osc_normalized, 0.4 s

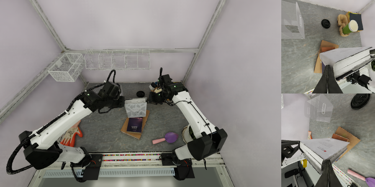R 303 -109 264, 17 66 -73, 18 -75 -63, 0. L 296 52 266, 46 -36 -81, -14 -93 33, 0. Camera -50 -64 793, 63 0 -78, -1 -100 -1

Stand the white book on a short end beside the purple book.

[0.010, -0.118, -0.064, -0.067, 0.040, -0.023, 1.00, -0.004, 0.115, -0.080, 0.095, 0.031, 0.054, 1.00]
